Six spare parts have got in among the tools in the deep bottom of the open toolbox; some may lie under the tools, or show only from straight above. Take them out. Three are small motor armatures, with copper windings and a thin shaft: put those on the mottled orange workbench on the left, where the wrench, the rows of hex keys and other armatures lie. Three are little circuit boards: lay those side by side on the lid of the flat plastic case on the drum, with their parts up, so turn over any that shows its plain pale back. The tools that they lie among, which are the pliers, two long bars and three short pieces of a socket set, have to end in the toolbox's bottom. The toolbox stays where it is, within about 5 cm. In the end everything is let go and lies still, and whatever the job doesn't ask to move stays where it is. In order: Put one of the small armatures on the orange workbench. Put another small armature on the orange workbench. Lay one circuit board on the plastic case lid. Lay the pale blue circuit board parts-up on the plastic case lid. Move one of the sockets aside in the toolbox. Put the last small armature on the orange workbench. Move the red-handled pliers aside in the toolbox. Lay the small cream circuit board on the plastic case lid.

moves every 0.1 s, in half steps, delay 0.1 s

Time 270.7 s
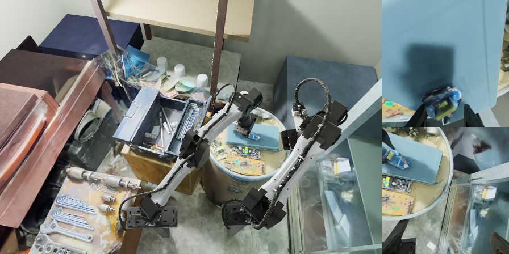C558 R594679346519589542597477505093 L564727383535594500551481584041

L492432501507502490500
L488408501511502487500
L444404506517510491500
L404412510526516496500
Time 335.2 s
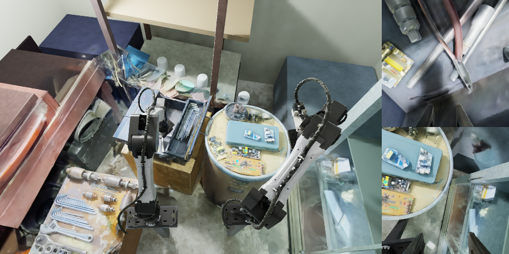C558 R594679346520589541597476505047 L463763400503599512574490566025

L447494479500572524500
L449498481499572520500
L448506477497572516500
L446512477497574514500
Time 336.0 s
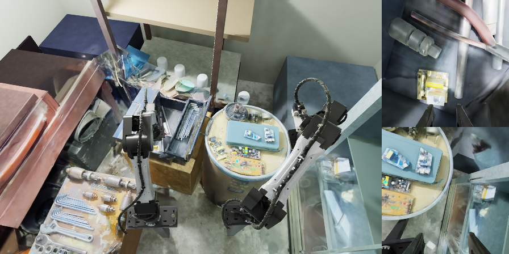C558 R594679346520589541597476505047 L451768395498600507600501510025

L487512485496518502500
L491508489498510502500
L491506489498506502500
L491508487
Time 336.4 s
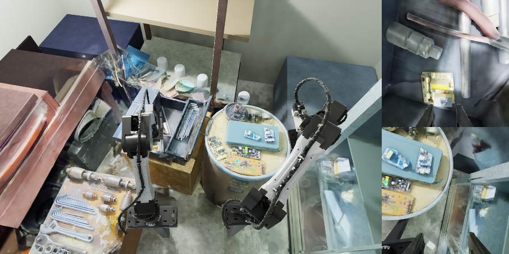C558 R594679346520589541597476505047 L451769394498600507600501503025

L491506489
L492502495
L494498500
L498498502
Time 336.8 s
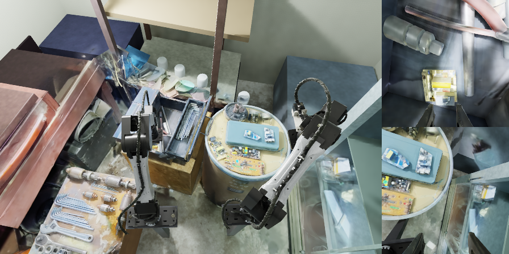C558 R594679346520589541597476505047 L450770393498600506600502501025

hold
hold
hold
L498518504500498498519
L497538508500498498519
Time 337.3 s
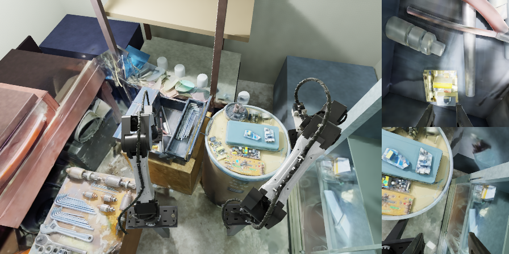C558 R594679346520589541597476505047 L449770393498600506600502501033

L494552506500498496510
L494556506
L497540508
L499530510
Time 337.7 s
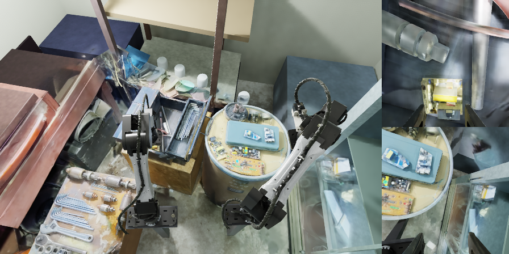C558 R594679346520589541597476505047 L448778393498600504600502503043

L501524508
L500526504502500496500
L502520500
L502514498
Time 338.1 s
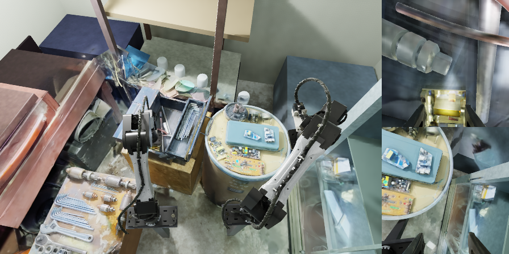C558 R594679346520589541597476505047 L447781394498600506600502503043

L506510498
L506508498
L506508496
L506508496
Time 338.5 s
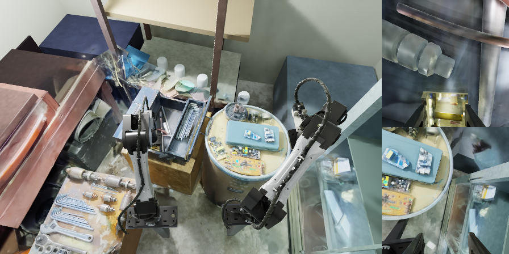C558 R594679346520589541597476505047 L447781394498600507600502503043

L506508496
L504506496
hold
hold
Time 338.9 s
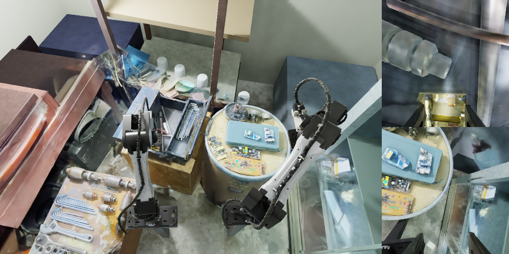C558 R594679346520589541597476505047 L448782394499600506600501503043

hold
L500498502500500500495
L500498500500500500495
L500498500500500500490
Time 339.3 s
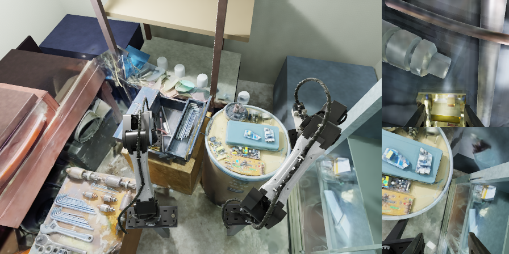C558 R594679346520589541597476505047 L448782393500600506600500503039

L500498500500500500490
L500498500500500500490
L500498500500500500490
L500498500500500500490
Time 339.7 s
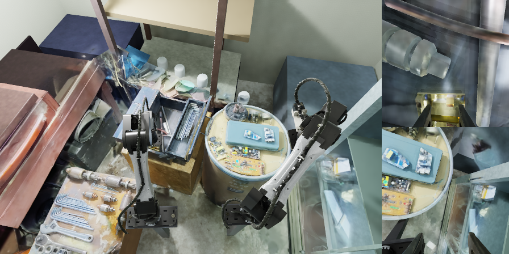C558 R594679346520589541597476505047 L448782393500600506600500503029

L500500500500500500495
L498498500500500500495
L500498500500500500495
L500500500500500500505
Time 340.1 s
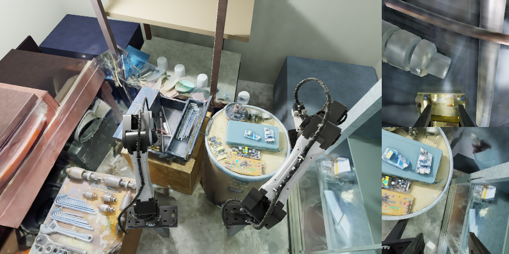C558 R594679346520589541597476505047 L448782393500600506600500503029

L500498500
L500500500
L502488506500502502500
L507476510502502504500
L509462515502504504500
L511450519504504506500
L514424525506504506500
L514400531508506507500
L512370535510504507500
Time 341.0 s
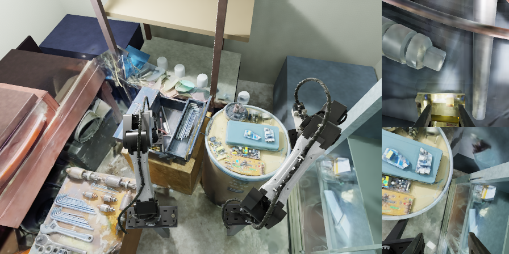C558 R594679346520589541597476505047 L449779393500600503600500501029

L510354531510504507500
L507350520506502506500
L507350510504502506500
L506354502
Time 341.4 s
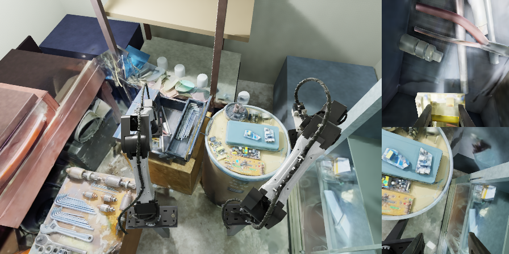C558 R594679346520589541597476505047 L450758398498600509600502500029

L508356495
L508358494
L507362492
L507400490
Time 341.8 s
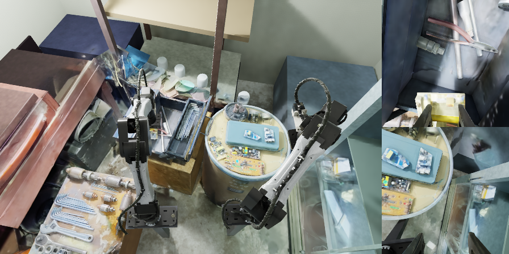C558 R594679346520589541597476505047 L450739400498600509600502499029

L507434486
L507464486
L505472492
L504470502
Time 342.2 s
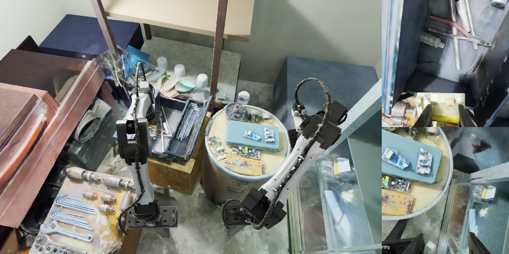C558 R594679346520589541597476505047 L451735398498600506600502499029

L504470504506500504500
L505470508506500504500
L503474508508500501500
L500484506
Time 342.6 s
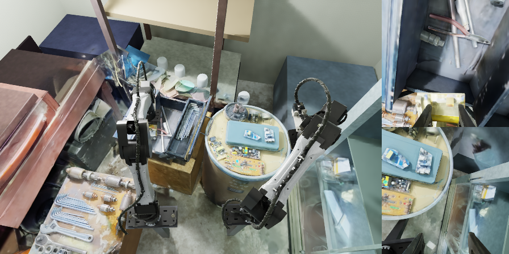C558 R594679346520589541597476505047 L451732398497600508600503498029

L498496502
L498504500
L498508498
L498508498
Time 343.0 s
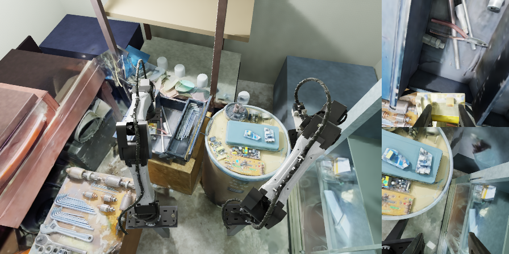C558 R594679346520589541597476505047 L451730398497600509600504498029

L498508498
L498508498
L500508498
L500508498
L500508498
L500508498
L502506498
L502506500
L500504502
L500504502
hold
L500504502
L538484504502500500500
L574462503504502498500
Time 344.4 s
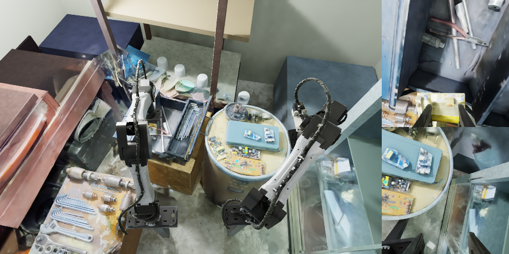C558 R594679346520589541597476505047 L452730398497600509600504499029

L617438505508504495500
L637418505512504495500
L642414497512502493500
L639416487511498491500
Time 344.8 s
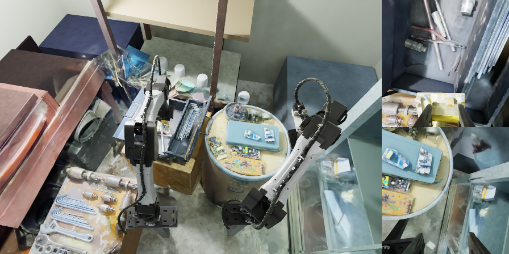C558 R594679346520589541597476505047 L473723400499599513600502492029

L641428473509496489500
L642438465509496487500
L644448459507496488500
L646450459509496485500
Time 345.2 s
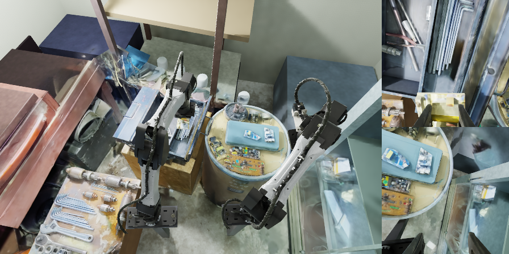C558 R594679346520589541597476505047 L497716395504598517599498488029

L648454465509496485500
L648464469507496486500
L651480478505496486500
L649496484501496488500
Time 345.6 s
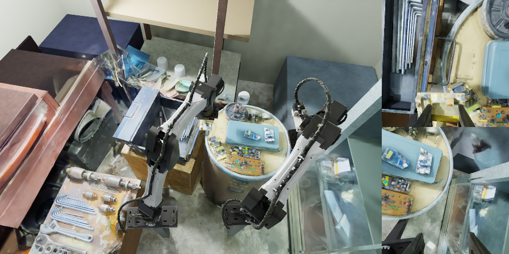C558 R594679346520589541597476505047 L523709390513596523598491484029

L644516493497494490500
L638532497496494494500
L594556496490494501500
L554572493486494507500
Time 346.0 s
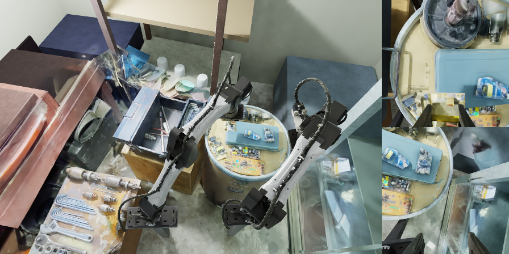C558 R594679346520589541597476505047 L549713391519595524597485483029

L513568487485494513500
L502548494489494509500
L502532496492496506500
L500526496494496504500
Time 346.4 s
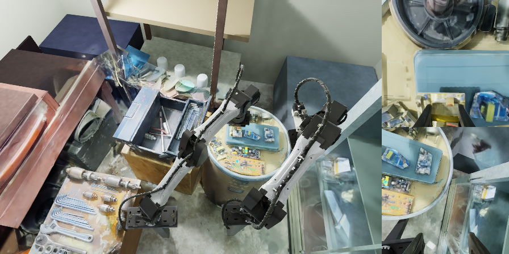C558 R594679346520589541597476505047 L551724390513597518598489485029

L502516498
L498512496
L498508496
L498508496
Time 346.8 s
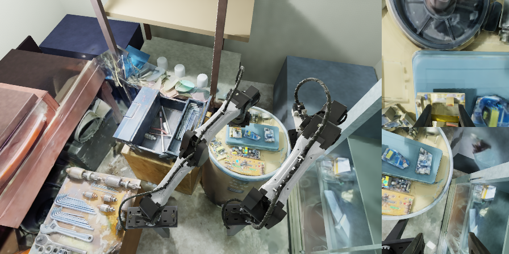C558 R594679346520589541597476505047 L552725390513598517599490487029

L498508496
L498508496
L498508496
L498506496
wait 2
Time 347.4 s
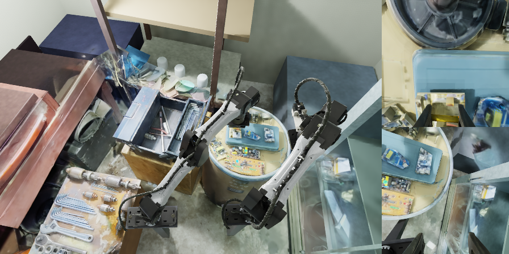C558 R594679346520589541597476505047 L551726390512598517599490487029

hold
L500496498502500500514
L500488498504500498514
L500468498506502496509
L504444502509502491500
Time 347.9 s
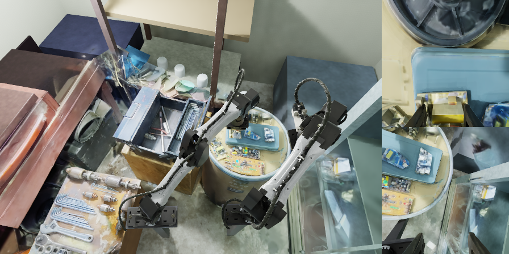C558 R594679346520589541597476505047 L550730389509599514599492488042

L504424502513502487500
L504404500515502485500
L501372492519502481500
L501344486523502477500
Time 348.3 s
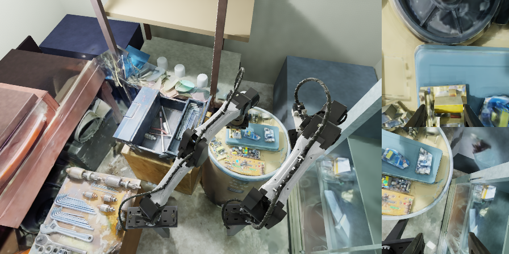C558 R594679346520589541597476505047 L550725389512598516599490487042

L499330478526502474500
L498328474528502472500
L499370480523500479500
L502418494515500485500
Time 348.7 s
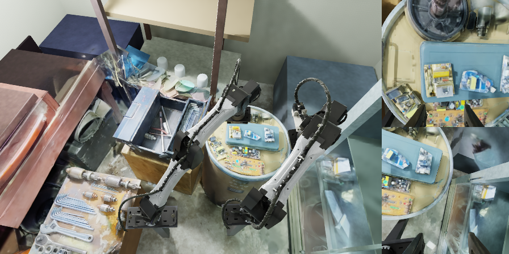C558 R594679346520589541597476505047 L550704385522594526597481485042

L504460506509500491500
L503478508508500495500
L502482506506500498500
L502484506506500498500
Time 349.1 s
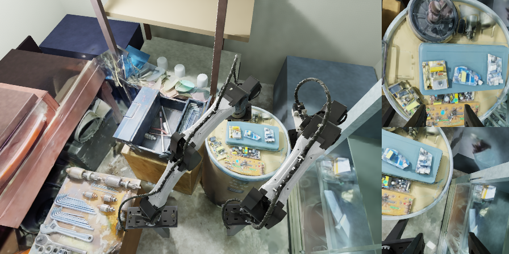C558 R594679346520589541597476505047 L550700384524593527597479485042

L502484506506500498500
L500494504
hold
hold
